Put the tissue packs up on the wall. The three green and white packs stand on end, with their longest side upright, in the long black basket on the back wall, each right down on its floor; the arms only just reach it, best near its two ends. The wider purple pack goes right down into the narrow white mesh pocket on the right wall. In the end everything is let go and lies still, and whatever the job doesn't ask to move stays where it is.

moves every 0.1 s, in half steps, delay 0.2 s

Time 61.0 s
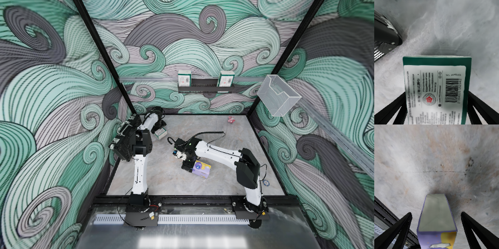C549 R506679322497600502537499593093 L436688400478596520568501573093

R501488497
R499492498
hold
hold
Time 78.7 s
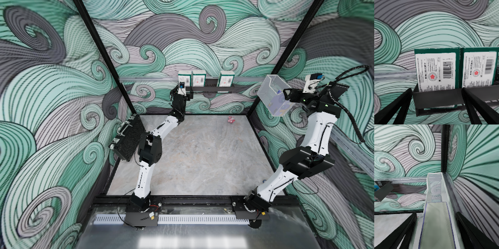C549 R654586399500521598600505499075 L496601428509476597600502491093

R466416422517498490500 L482322390548500483500
R467416443519498489500 L479262408563500477500
R472416461520496486500 L475246429566498475500
R473416465521494485500 L475274438561498478500
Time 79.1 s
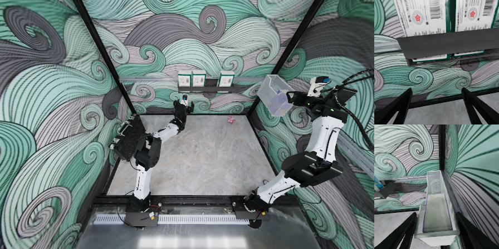C549 R654586391502521598600508496075 L498621421511495599599508490093

R473416465521494485500 L480294442556498481500
R473416465521494485500 L480298442556498481500
R473418465520496486500 L481304444553498480500
R473420469519496484500 L482324450548500483500
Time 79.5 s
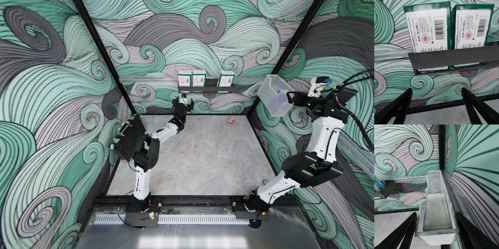C549 R654586390502521598600508496075 L497614419510489599599507491093

R462422455519496484500 L483370431540500486500
R442434444514500485500 L483428424529500490500
R437466444507510489500 L491484424516500495500
R454498464499514494500 L496512442508500498500
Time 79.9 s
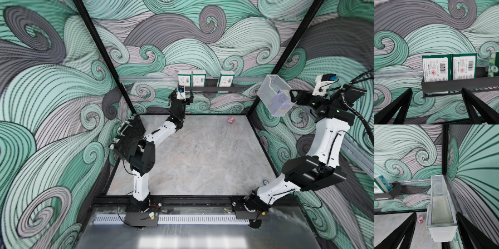C549 R649577384500515599600506499075 L495593411508471595600503492093

R465518476494520497500 L498518469
R481530483490526499500 L496512486
R485538483487528501500 L495506496505498497500
R501530490489526502500 L496508498
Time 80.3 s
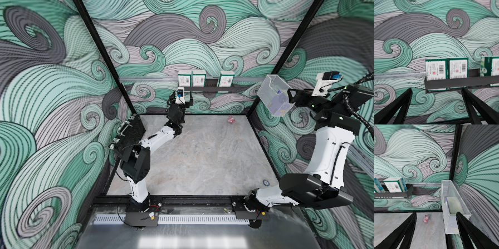C549 R634571374499511599600501500075 L495591402509467594600503492093

R509526492489526502500 L498510497
R514530496489524502500 L499510498
R512536500488522503500 L499510498
R512534500488522503500 L502506499
